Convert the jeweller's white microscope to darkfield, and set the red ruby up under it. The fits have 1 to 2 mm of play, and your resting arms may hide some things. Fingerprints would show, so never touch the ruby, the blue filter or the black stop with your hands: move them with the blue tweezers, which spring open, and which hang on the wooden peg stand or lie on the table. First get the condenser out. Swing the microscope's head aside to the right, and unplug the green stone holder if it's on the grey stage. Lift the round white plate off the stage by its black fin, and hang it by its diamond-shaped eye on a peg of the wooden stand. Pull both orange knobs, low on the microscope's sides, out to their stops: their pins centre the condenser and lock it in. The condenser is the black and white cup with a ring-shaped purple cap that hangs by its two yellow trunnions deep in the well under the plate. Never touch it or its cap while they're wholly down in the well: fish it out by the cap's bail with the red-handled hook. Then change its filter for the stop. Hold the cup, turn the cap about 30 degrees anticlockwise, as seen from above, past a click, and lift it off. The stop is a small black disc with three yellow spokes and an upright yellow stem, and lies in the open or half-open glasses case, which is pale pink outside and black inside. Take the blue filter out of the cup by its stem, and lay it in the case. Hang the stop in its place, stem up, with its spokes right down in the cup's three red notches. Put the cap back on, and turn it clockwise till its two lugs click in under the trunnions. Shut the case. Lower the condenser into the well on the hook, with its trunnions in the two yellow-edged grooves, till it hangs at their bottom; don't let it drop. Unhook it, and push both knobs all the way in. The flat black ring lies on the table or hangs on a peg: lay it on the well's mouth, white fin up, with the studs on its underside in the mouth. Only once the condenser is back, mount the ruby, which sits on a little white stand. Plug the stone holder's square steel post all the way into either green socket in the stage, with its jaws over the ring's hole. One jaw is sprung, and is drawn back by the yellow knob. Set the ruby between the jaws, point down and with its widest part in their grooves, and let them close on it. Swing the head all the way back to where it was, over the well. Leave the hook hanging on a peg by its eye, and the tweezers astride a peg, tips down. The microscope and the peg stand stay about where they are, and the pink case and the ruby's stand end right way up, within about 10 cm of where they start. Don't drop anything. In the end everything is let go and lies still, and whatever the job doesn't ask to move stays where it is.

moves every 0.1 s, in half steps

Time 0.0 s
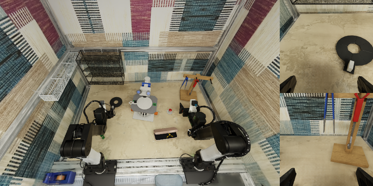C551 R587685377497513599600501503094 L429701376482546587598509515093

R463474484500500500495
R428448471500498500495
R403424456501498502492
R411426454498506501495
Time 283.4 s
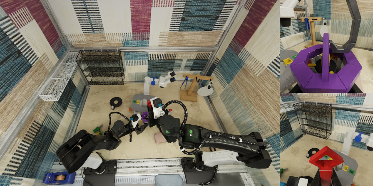C551 R511629335457520588590501544014 L512672337590499545545501410056

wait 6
R498500501
hold
R496498502
R497498504
R495498504
R494498505
R494498505
R493498504
R493498504
R493498504
R493498504
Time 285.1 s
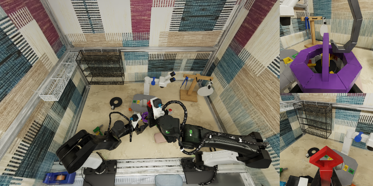C551 R511629335457520588590500544014 L512672337590500545545500410056

R492498502
R494496501
R498492501
R498490501
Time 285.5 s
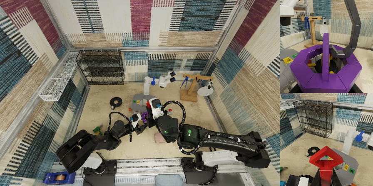C551 R510630335457521588590500544014 L512672337589500545545500411056

R500490500
R501490502
R501492502
R500496500
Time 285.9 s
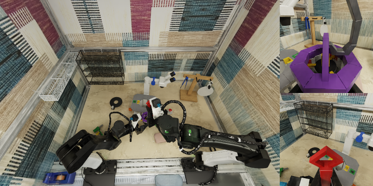C551 R510629336456520588590501545014 L512672337589500545545500411056

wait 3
R501500502
R500500504
R498498505
R496498506
R495498509
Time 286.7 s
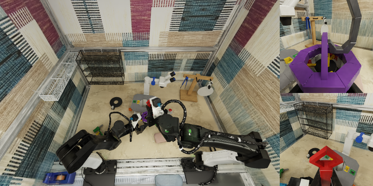C551 R510629336456520588590501544014 L512672338589500545545500411056

R494498510
R495498512
R495498512
R495496512 L502500495
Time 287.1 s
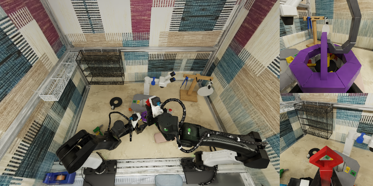C551 R509629337456520587589502545014 L511672338588500547547499412056

R493496512 L504500494
R495494512 L503500492
R495492513 L505500491
R500500500 L506500490503506501500
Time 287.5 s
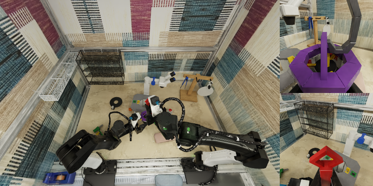C551 R509629338455521587589501545014 L511672339588500548548499412056

R500500500500500500490 L506500490503506501500
L506500490503506501500
L506500490503506501500
R502500499 L505500491
R504500498 L505498491
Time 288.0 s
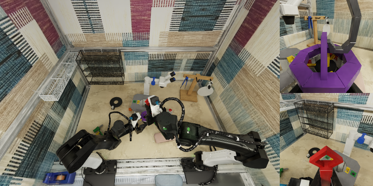C551 R509629338455521587589500546014 L511673339588500547547499412056

R507500496 L505498491
R509500496502500504490 L503498492
R511500495 L503498492
R511500495 L502498495
R509500496 L501498497
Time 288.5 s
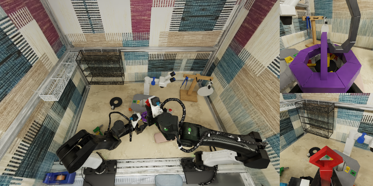C551 R509629337455521587589500546014 L512673338589500545545500411056

R510502497
R509504500
R507504501
R505504502
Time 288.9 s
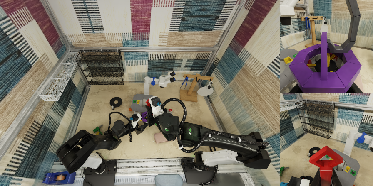C551 R509629336454521586588500547014 L512673337589500545545500411056

R505504502
R505504502
R505504502
R505504502
R504504503
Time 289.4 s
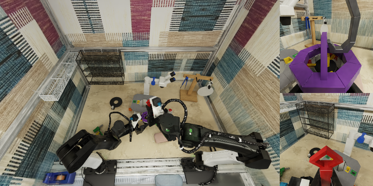C551 R510629336454520586588502547014 L512673337589500545545500411056

R504504503
R502504504
R502504504
R502504504
R504502498500500500490
R504500494
R505500491
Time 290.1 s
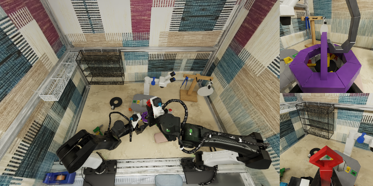C551 R510629336454519587588502547014 L512672337589500545545500411056

R505502488
R510502488
R510504488 L497500504
R510504488 L496502506
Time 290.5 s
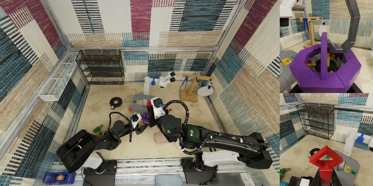C551 R511629335454519587589502546014 L512672337590499543543501410056

R511506486 L495502507497494499500
R510506488 L495504509496494500500
R509508491 L494504510496494500500
R506508495 L493504512496494500500
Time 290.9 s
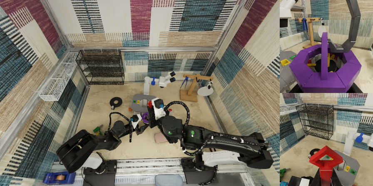C551 R511628334454518587589503546014 L513672336591499542542501409056

R505508493 L493504512496494500500
R505508493 L494504510496494500500
R505508493 L495504509496494502500
R505508496 L495504509496494502500
R503510496 L496504506
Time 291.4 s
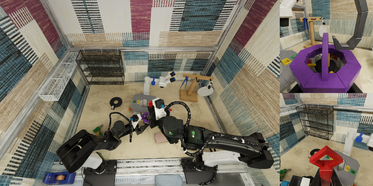C551 R512628334454518587589504546014 L512672337590500544544501410056

R501512497497500495490 L497502504
R501510497
R500506500
L500496500
